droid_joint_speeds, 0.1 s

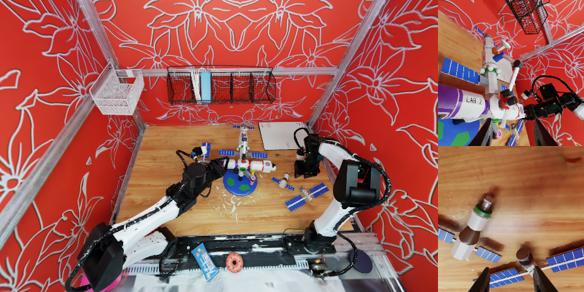R joints -7 101 73 -65 -2 -5, 296 -337 76, -5 5 -100, -6 -100 -5, 46. L joints -42 59 33 16 -3 -58, 276 60 254, 76 -63 -17, -23 -50 83, 44. Camera -148 96 863, 64 -2 -77, -3 -100 1

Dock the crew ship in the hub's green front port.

[0.06, 0.23, 0.29, -0.21, -0.05, 0.50, 0.50, -0.46, 0.13, -0.06, 0.21, -0.78, 0.12, 0.53]
